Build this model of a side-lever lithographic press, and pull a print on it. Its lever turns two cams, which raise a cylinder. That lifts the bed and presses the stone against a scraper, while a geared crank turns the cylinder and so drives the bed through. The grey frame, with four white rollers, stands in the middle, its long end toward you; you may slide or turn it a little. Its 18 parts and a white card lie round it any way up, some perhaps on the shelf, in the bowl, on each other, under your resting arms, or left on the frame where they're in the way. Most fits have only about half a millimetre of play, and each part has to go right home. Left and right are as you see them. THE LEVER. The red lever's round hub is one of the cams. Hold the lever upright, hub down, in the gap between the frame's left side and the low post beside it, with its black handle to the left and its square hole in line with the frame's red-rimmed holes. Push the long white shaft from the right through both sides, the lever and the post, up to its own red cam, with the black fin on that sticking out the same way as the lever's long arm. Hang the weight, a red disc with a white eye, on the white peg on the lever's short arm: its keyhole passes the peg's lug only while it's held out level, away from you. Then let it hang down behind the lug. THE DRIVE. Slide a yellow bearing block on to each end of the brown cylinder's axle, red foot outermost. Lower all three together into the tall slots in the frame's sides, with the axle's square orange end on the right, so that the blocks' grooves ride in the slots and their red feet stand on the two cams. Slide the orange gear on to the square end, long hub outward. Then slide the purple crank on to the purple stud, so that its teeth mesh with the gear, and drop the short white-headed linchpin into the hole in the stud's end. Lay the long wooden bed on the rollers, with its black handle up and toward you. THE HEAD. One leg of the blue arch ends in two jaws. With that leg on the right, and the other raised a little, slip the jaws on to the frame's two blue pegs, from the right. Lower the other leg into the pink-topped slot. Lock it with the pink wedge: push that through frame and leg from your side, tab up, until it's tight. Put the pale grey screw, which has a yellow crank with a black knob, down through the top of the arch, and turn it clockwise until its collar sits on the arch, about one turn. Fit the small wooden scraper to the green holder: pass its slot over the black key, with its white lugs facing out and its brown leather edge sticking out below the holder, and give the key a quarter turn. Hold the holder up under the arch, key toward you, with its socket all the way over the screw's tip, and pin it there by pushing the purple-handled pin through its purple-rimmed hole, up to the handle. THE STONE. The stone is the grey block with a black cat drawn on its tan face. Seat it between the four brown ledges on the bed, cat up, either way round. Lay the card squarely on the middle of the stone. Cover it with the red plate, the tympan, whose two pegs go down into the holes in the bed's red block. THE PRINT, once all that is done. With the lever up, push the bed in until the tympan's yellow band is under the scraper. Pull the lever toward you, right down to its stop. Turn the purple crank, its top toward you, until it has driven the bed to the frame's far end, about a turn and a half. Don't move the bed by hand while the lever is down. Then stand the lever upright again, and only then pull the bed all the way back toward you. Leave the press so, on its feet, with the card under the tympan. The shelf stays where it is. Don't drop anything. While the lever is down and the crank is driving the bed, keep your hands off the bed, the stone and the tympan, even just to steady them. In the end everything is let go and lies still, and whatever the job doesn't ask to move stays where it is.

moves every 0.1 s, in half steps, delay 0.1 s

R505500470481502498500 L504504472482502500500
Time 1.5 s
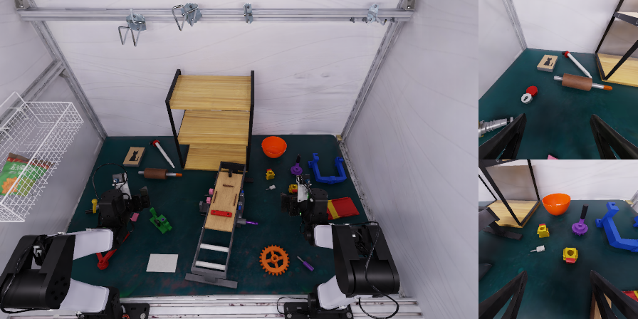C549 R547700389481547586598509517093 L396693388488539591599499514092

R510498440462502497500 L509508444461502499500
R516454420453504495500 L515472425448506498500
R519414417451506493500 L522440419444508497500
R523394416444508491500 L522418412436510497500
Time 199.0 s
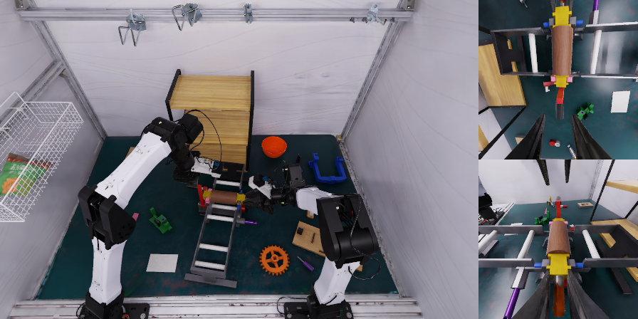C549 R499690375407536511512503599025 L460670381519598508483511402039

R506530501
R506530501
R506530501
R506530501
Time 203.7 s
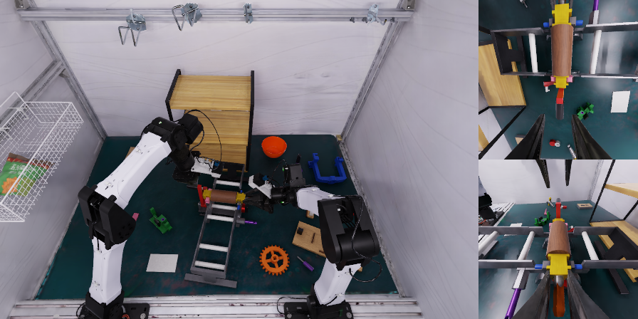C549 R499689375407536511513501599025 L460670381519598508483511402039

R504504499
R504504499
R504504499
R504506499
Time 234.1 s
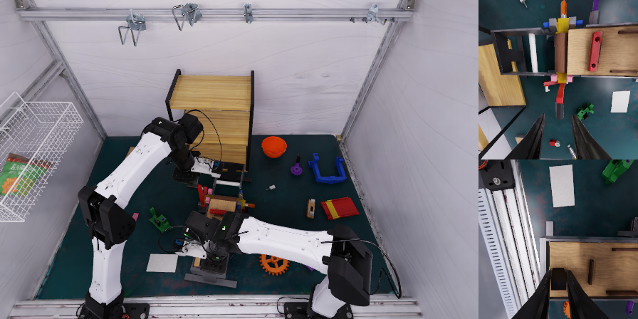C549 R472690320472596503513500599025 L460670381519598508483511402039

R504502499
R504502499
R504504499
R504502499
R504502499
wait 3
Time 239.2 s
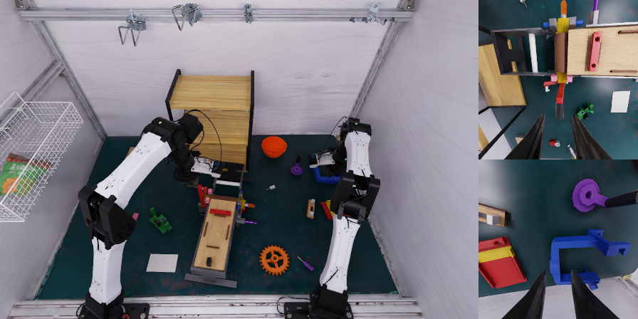C549 R585699412491599512498487599037 L460670381519598508483511402039

R491508490494498501500
R493510489494500501500
R495510489
R496510491
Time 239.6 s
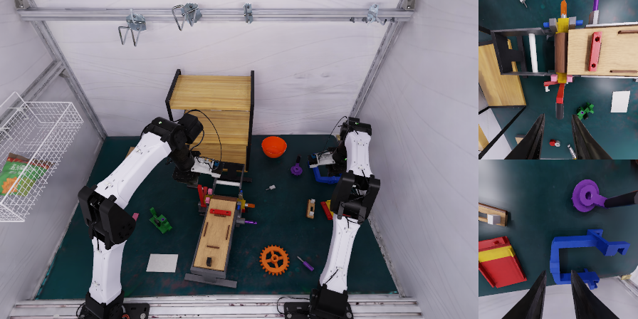C549 R585699411491599511498488599037 L460670381519598508483511402039

R496506493
hold
hold
R501492504
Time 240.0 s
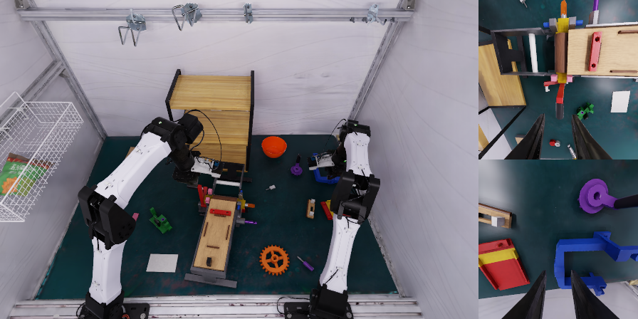C549 R584701410490599508498492600037 L460670381519598508483511402039

R501490506
R501490506
R498504519510500500500
R498516533516498498500
R495530530514498499500
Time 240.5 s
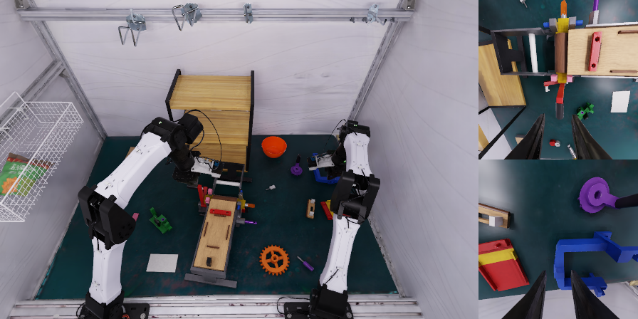C549 R584704411490599509498491600037 L460670381519598508483511402039

R492528527512498499500
R488520519511498502500
R488514511507500503500
R490500509507500503500
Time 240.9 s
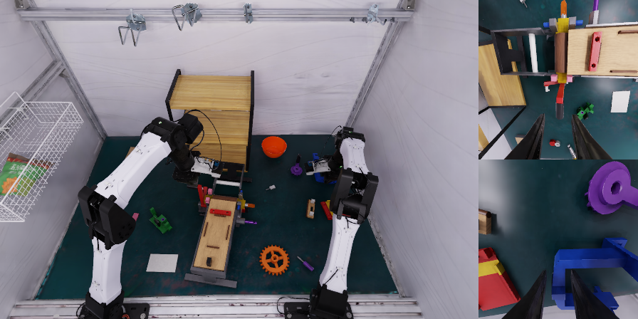C549 R583712411490599509497491600037 L460670381519598508483511402039

R492488510509500502500
R493480512509500502500
R492480510507500503500
R492478508507500503500
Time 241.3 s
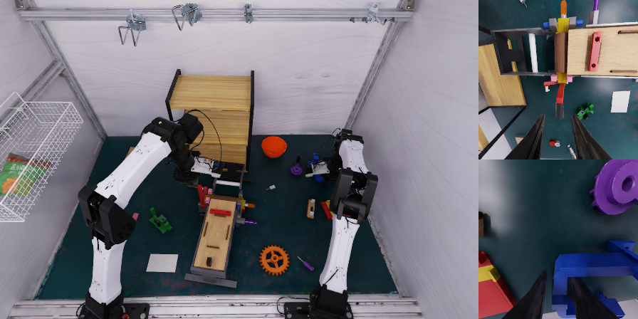C549 R583713412490599509497490599037 L460670381519598508483511402039

R492478508507500503500
R494478508507500503500
R493484506
R497494503
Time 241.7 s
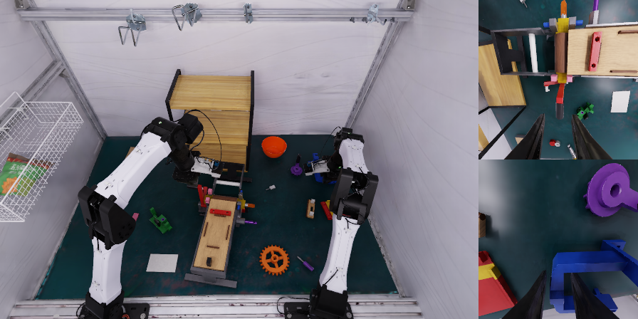C549 R583710413490599512497487599037 L460670381519598508483511402039

hold
R500504500
R500504498
R500504500
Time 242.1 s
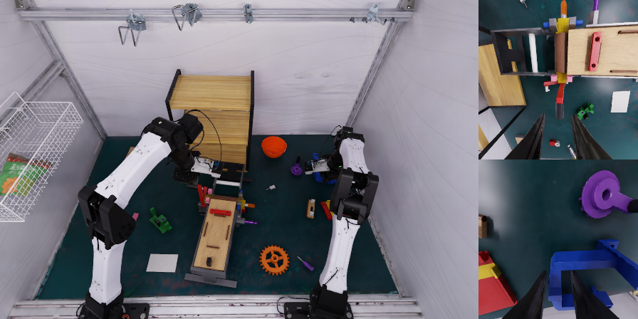C549 R582710413489599513498487599037 L460670381519598508483511402039

R500504500
R500504498
R500504498
R500504500
R500504500
R500504500
R502504500498500499463
R500504500498500499463
R502504500500500498483
R502504501500500498483
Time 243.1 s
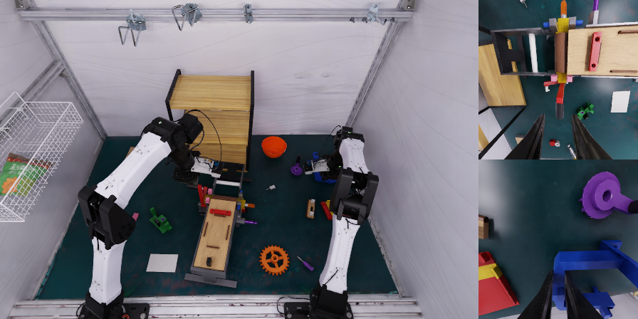C549 R582710413489599512498487599018 L460670381519598508483511402039

R504504501500500498483
R504504501
R504504501
R504504501
R504502501
R502502501
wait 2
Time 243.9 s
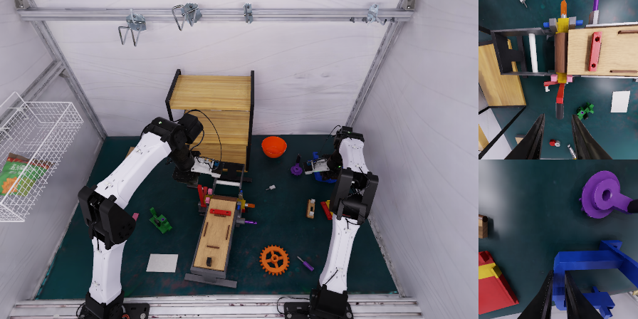C549 R582710413490599513497487599018 L460670381519598508483511402039

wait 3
R500502500500500500514
R499502502502500500509
R499510504502500500507
R499520502
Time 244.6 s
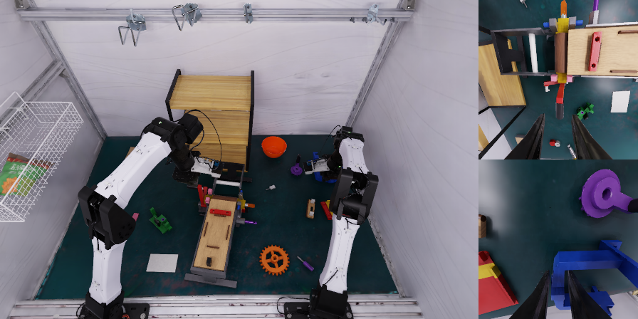C549 R583710413490599513497486599027 L460670381519598508483511402039

R497520497
R496520491496500501500
R496512491
R496510493
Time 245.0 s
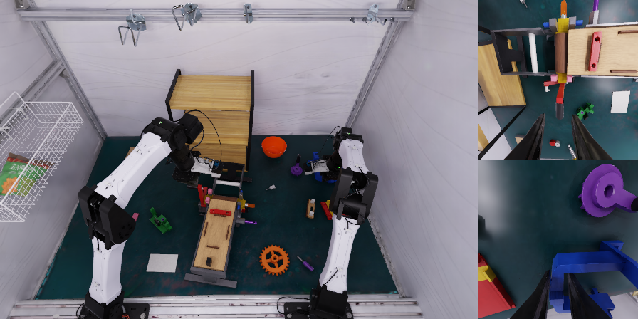C549 R583711414490599514497486599027 L460670381519598508483511402039

R496510491
R496510491
R496508491
R497502497
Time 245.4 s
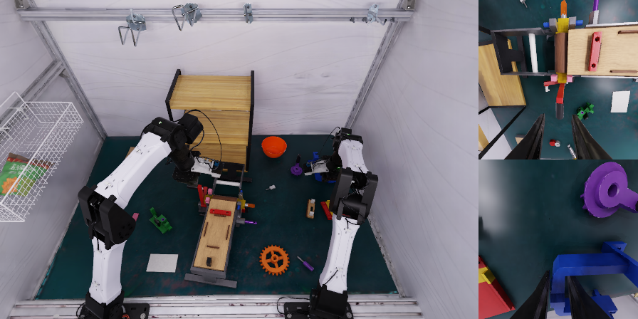C549 R582712413490599513497487599027 L460670381519598508483511402039

hold
hold
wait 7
R500498498500500500473
R500498498500500500473
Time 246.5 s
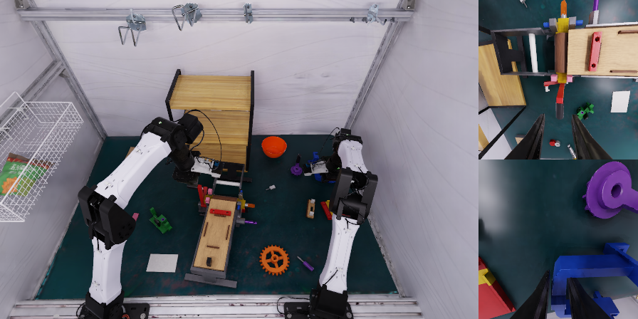C549 R582713413490599513497487599019 L460670381519598508483511402039

R500498498498500500482
R500498498498500500482
R500498500500500500482
hold
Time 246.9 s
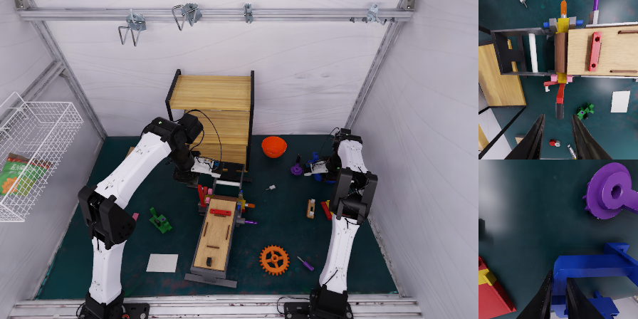C549 R582713413490599513497487599019 L460670381519598508483511402039

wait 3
R499492496498500500490 L512494505493476487500
R498486492 L521490509486450475500
R496476493496502499490 L527482518477424462500
R497464495 L531480526470410454500
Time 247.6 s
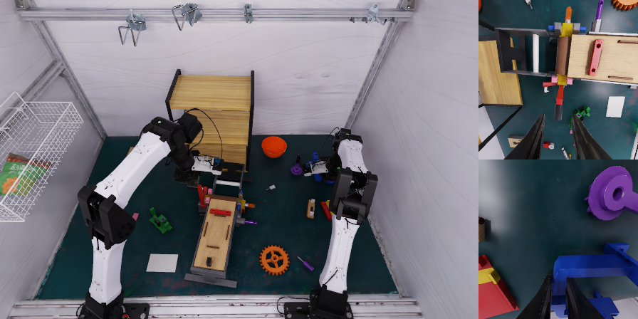C549 R582712412490599510498489599019 L461669382524597507501507400039

R497446497500508498490 L533476533465402449500
R499438496501512496490 L537476536458400444500
R497406497506526490490 L537474534454404443500
R491378498513538487490 L537476534450408444500
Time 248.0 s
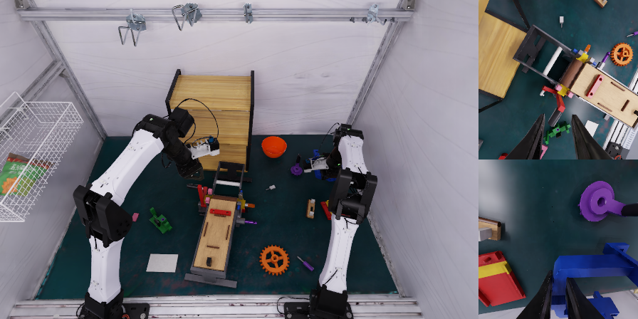C549 R580704411492599509505491600019 L464665387546589508551481416039

R475348500529556483490 L532480531449418450500
R463320501542570480490 L527484528452428454500
R453326495554580485490 L520492522463448466500
R450350496561584490490 L512500518472464476500
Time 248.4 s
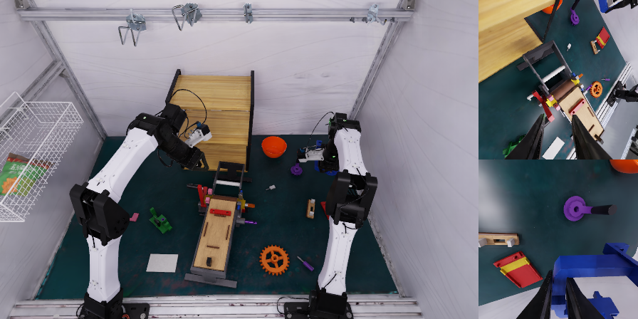C549 R573684409503598520527480594019 L466664391558581508569457442039

R453388495562586500490 L509496512484478483500
R459406500565586507490 L509496510491488490500
R462410505571584514490 L508500508496494493500
R463406507574582519490 L506500507499498494500
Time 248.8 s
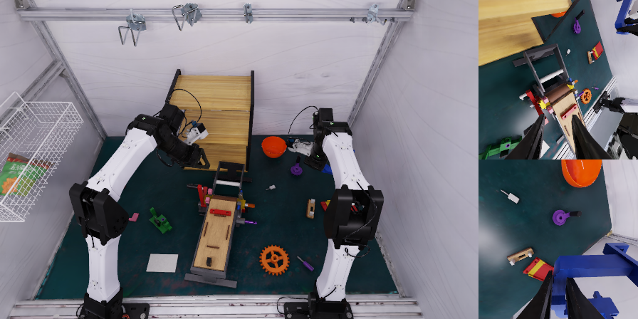C549 R561673402513592537558463573019 L466663391561579508571450451039

R461402509580578526490 L506500507
R462402511582576532490 L506500507
R463406507582572540490 L503502505
R463408509582570544490 L501504506
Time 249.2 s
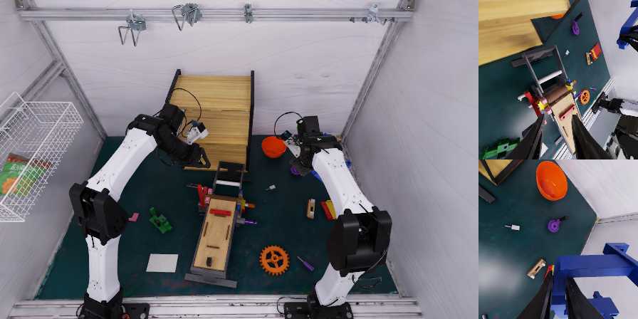C549 R551665397518582555581457539019 L467662392562578508571448451039

R465410506582566550490 L499504504
R465408506583564554490 L500506502
R466408506582562561490 L500506500
R466406504581558563490 L500506500
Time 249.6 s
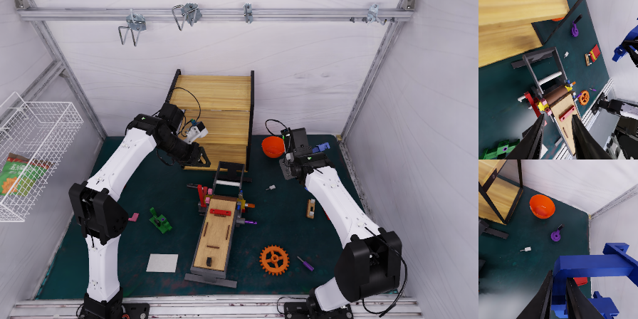C549 R543660393518569570595470505019 L467662392563577509570448451039

R466408504580556569490 L500506500
R467408502579552572490 L500506500
R469410499578550576490 L500504500
R470410497577548580490 L500504500
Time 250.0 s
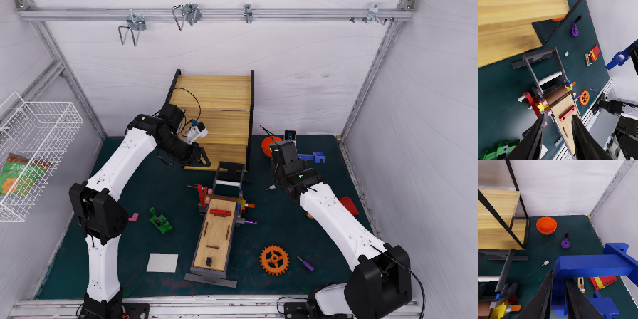C549 R534656390516555582598500481019 L467663392563577508570448451039

R470410495574544585490
R471410492572542588490
R473414490571540590490
R472416488569538593490
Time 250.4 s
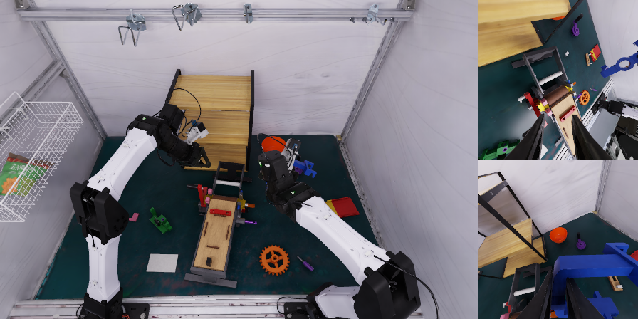C549 R526652387513540591587539470019 L467663392563577508570448452039

R474422488566536597490
R476422485565532600490
R479428482563530602490
R479430480562528605490
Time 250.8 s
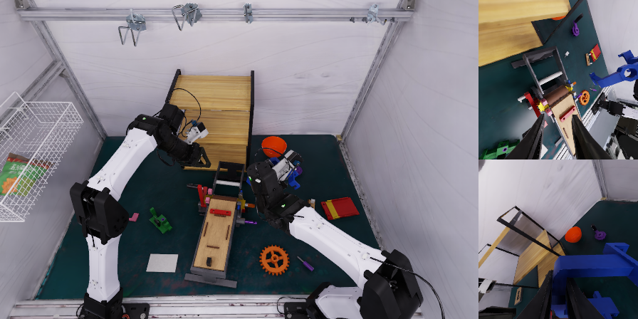C549 R518650384511526596562574473019 L467663392563577508570448452039

R481436480558526607490
R481440480557524610490
R481458480553520609490
R477476481551518609490
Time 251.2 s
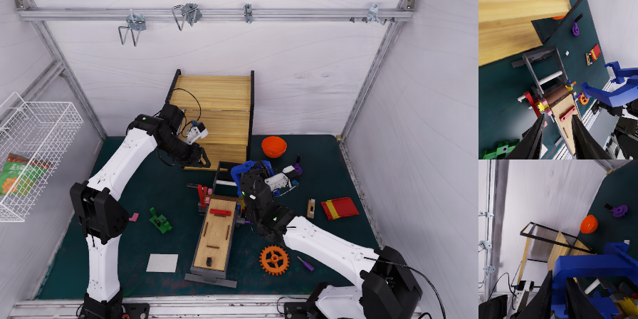C549 R511648380510512599522597486019 L467663392563578508570448452039

R479506482543514597490
R480524484537512588490
R493530487530510567490
R500528492524510550490
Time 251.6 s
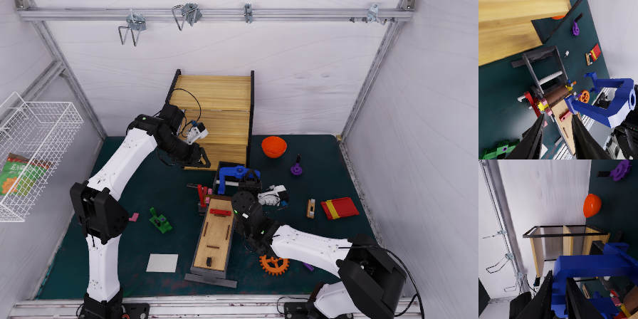C549 R505659377509505599491599496019 L467663392563578508570448452039

R507516494521510536490
R507510496518508531490
R509504496516508525490
R509502496515506521490
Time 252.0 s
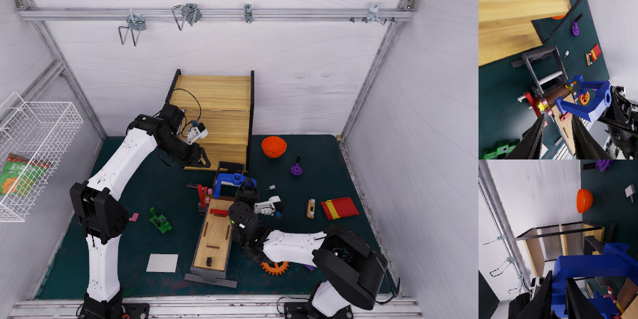C549 R503667377510504599483599498019 L467663392563578508570448452039

R511492495513506520490
R513482495512506518490
R514476497512506518490
R514476497512506516490
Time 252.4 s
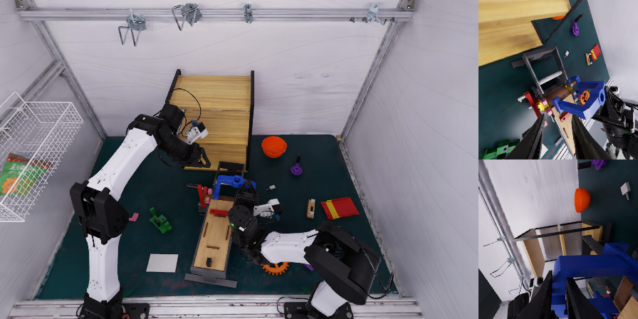C549 R503668377511503599482598499019 L467663392563577508570448452039

R514478497512506516490
R514480497511506514490
R512480497509506512490
R508484498509504510490
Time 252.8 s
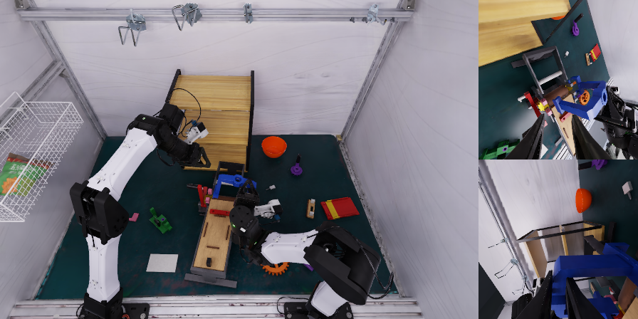C549 R504667377512501599478598502019 L467663392563577508570448452039

R504486499506502507490
R502492500503500505490
hold
hold
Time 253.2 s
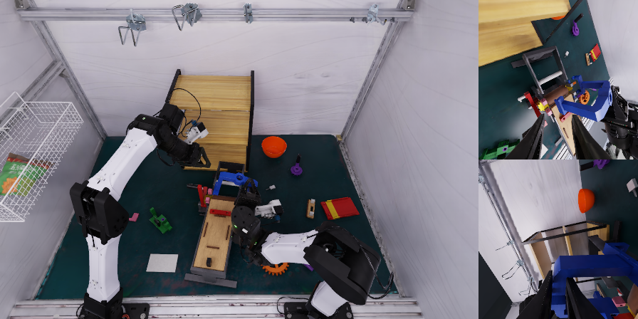C549 R505666377514499599475597505019 L467663392563577508570448452039

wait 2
R498510500
R498522499500500498490
R488520501497500497490
R478514503
R480502503
